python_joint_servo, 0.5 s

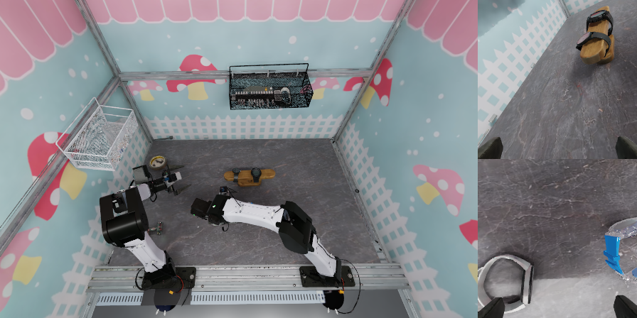R joints 69 127 108 -67 26 67, 228 84 68, 42 -11 -90, 0 -99 12, 93. L joints 21 102 52 0 74 80, 391 283 125, 51 -83 -21, -79 -36 -50, 92. Camera -112 34 888, 62 0 -78, -1 -100 0
right.servo_j([1.200, 2.224, 1.878, -1.166, 0.448, 1.168])
right.gripper.move(0.093)
left.servo_j([0.361, 1.789, 0.910, 0.002, 1.294, 1.399])
left.gripper.move(0.092)

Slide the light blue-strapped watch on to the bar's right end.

right.servo_j([0.972, 2.121, 1.834, -1.253, 0.096, 0.747])
right.gripper.move(0.094)
left.servo_j([0.429, 1.775, 0.896, 0.114, 1.354, 1.427])
left.gripper.move(0.094)
